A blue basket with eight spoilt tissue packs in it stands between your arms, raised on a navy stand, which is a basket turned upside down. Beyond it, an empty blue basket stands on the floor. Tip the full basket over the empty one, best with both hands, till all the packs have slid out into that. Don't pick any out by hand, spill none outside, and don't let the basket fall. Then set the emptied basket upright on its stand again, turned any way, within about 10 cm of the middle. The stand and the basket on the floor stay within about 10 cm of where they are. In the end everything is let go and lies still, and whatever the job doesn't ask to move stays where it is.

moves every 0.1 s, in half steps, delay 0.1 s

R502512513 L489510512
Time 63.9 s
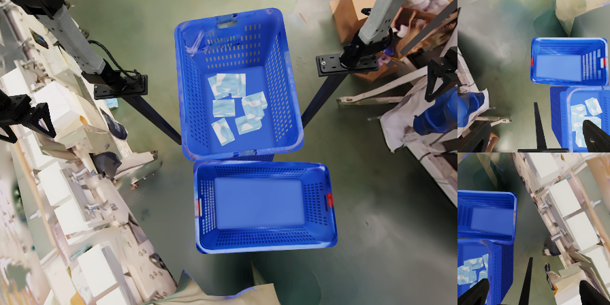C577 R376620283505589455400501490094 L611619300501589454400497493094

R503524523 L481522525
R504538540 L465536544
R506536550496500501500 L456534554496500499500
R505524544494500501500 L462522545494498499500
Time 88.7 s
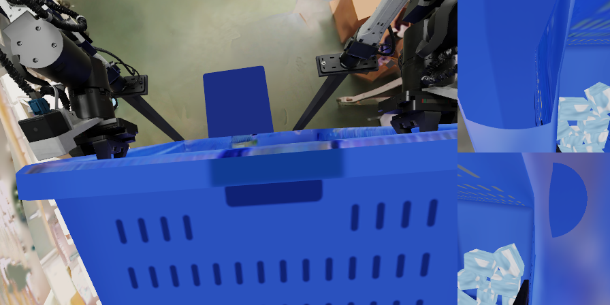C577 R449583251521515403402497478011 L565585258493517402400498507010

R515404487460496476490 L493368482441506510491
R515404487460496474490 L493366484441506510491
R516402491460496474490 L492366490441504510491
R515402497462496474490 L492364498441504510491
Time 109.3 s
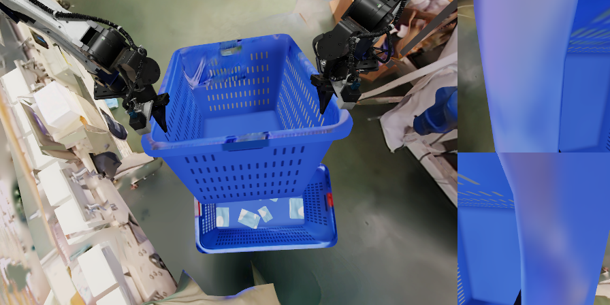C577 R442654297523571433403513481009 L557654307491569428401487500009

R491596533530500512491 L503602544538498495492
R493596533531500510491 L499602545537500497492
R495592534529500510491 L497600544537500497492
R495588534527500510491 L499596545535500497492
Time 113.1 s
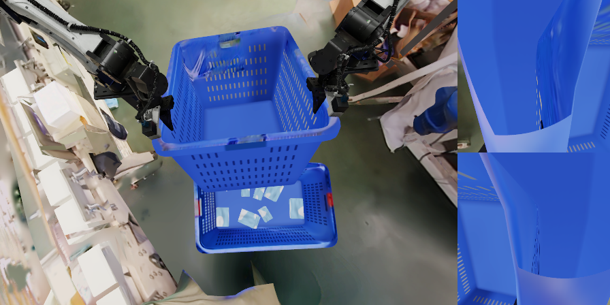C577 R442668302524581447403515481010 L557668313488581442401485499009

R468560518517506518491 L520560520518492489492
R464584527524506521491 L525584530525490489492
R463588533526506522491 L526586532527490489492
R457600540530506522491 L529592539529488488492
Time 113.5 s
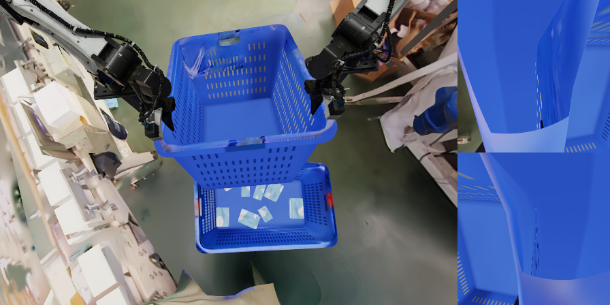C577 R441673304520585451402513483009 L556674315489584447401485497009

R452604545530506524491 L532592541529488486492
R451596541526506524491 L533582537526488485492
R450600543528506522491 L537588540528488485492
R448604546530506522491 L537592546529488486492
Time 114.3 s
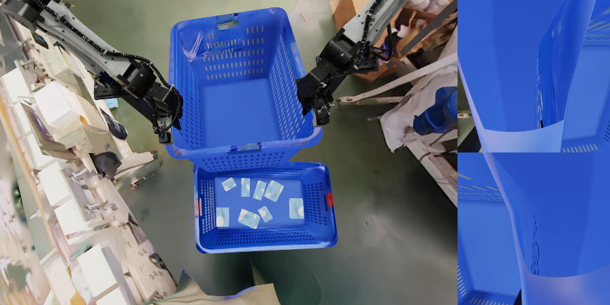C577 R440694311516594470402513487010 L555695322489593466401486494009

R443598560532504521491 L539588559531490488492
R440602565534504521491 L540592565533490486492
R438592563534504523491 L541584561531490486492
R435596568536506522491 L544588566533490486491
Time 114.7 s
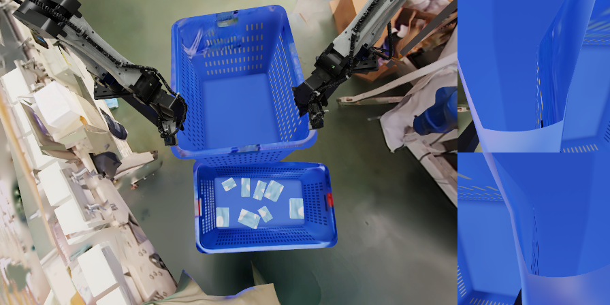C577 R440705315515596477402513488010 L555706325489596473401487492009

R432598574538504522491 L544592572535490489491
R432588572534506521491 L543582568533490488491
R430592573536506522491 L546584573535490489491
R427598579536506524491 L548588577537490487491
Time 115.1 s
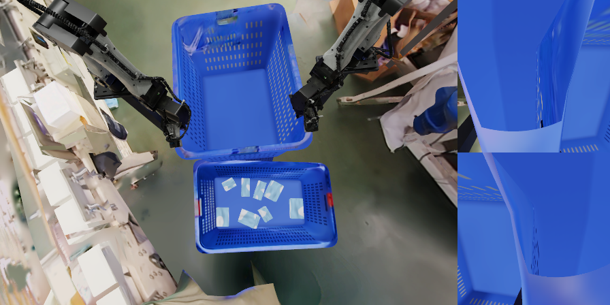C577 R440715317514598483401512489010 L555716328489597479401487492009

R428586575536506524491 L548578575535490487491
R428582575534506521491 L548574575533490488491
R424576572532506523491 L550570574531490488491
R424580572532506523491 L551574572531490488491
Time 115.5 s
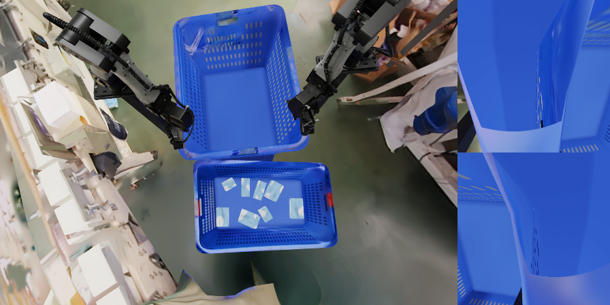C577 R439726319514598487401512490010 L555726330488598483401487491009

R424578570532506523491 L551570572531490486491
R423568568530506522491 L551560572531490486491
R423560568530506522491 L553552570529490486491
R424554564528504522491 L553546568528490485492
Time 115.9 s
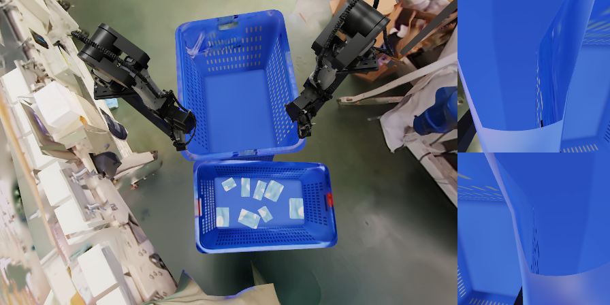C577 R439734320514598489401513490010 L555734330488598485401486491009

R427550559526504524491 L555544562524488484492
R432540543516504522491 L554534544516488483492
R437534530508502522491 L554526527506490481492
R440524516500502520491 L553518513498490479492
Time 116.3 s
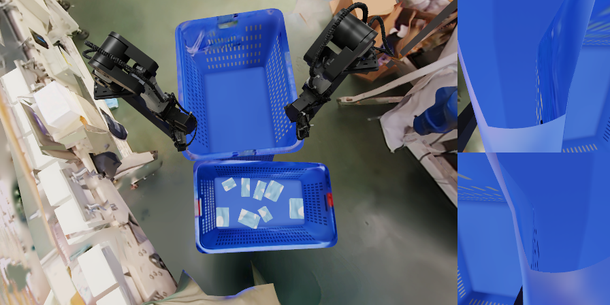C577 R439738322514599491401513491010 L554738332486598487401485491009

R444522503494502519491 L553516503492490480492
R444522503494502519528 L552516505494490480529
R442520504496502520528 L554514507494490478529
R445520509498502520521 L551512508496490481522
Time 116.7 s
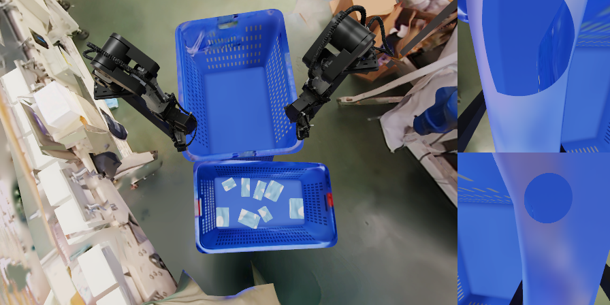C577 R438739320513599489401512491025 L555739331487598486401486491026

R447520518503502517500 L549512512498490481500
R450520523505500515500 L546512514499490484500
R450520523505500515500 L544512513499490484500
R454518523505500513500 L537508510498490487500
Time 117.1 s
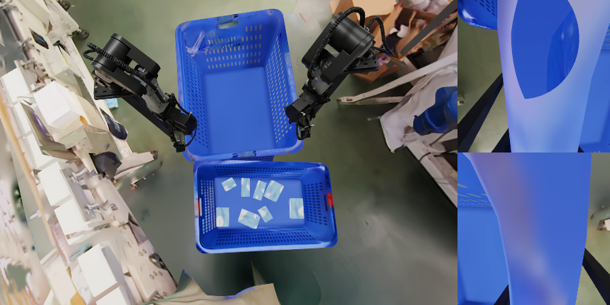C577 R436740320510599487401508491036 L557740331491598484401489491037

R465510519504500509520 L527504508500492492519
R473508513504500509520 L523502507500494492519
R482504511503500507510 L515502505501496494510
R489502506 L506502501
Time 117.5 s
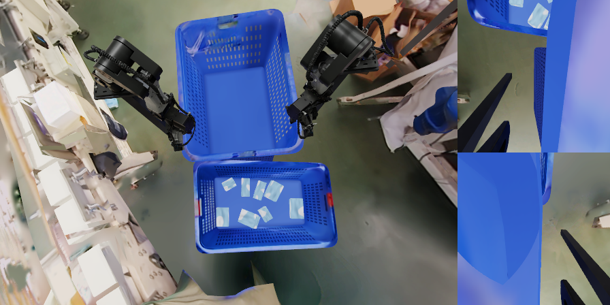C577 R433741321507599487401506491055 L560740332495598484401493488055

R491502506 L506502501
R491502504 L504502501
R491492504504500503515 L505490503500498498515
R487480503503500505515 L505480503500498498515
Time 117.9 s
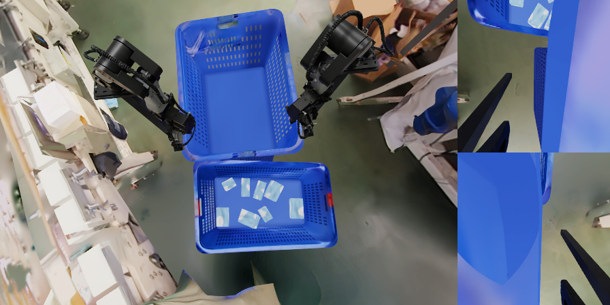C577 R433741321506599487401505491059 L560740332495598483401493488059

R492440500502500500522 L507442504502500500522
R495402495498500498514 L504404499501502504515
R508364481498498489517 L496370489500504508517
R523352466499498485510 L492362480504508511510
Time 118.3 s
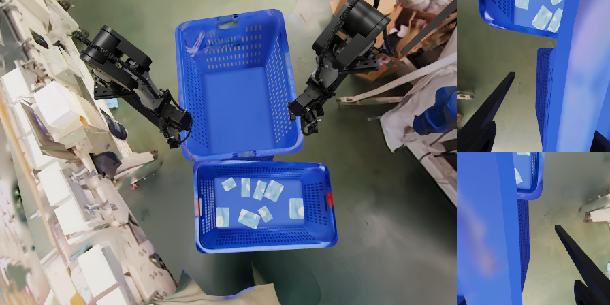C577 R429733323503599489400502491085 L562731332496598482401494486086

R530354463501496484506 L493368484511512508505
R532360474505494487500 L489374496515516507500
R543364478508492483500 L477378501518520510500
R547362479508492481500 L471378502518522512500
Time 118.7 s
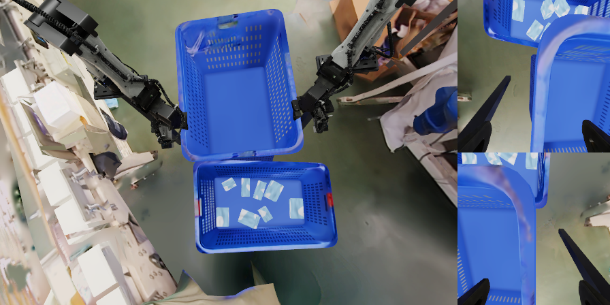C577 R432712317509599486401508492093 L561710326492597479402489485093

R535402489508494483500 L478416510516518511500
R525438497507494487500 L485452515514516509500
R518468504506496489500 L488478520513514509500
R523472499502496488500 L484480509508512510500
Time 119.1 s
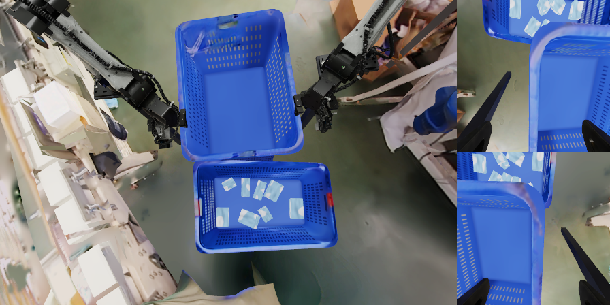C577 R434701315511599489401510490093 L560700326492598484401490488093

R531470490499498484500 L476478499502510513500
R535470487497498483500 L471478492499510516500
R534470484497498483500 L472478488497508516500
R529474488495498485500 L476480489497506514500
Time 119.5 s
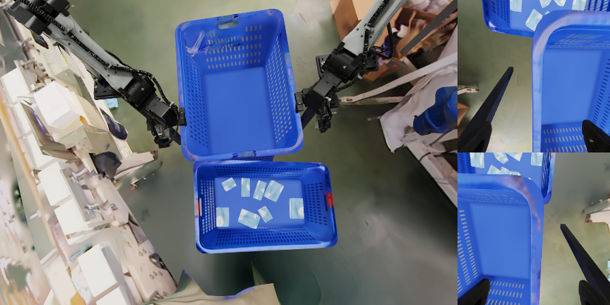C577 R434700316512599491401511490093 L560699328491599488401489491093

R516486493498500491500 L483488492498504508500
R509496498 L493496496
R505500497
R505502497
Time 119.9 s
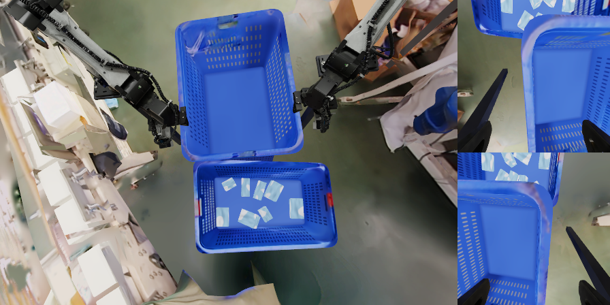C577 R437697315516598491402515489093 L558697327486598487401485493093

R503502496
hold
hold
hold
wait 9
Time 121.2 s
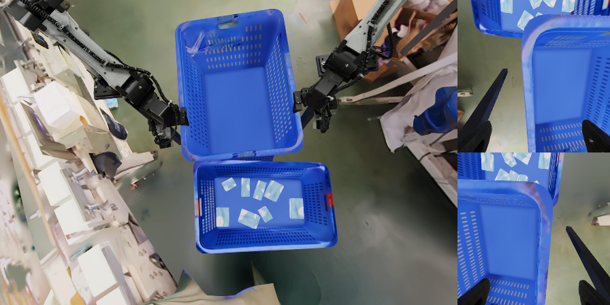C577 R437697315516598491402515489093 L558697327486598487401485493093

done
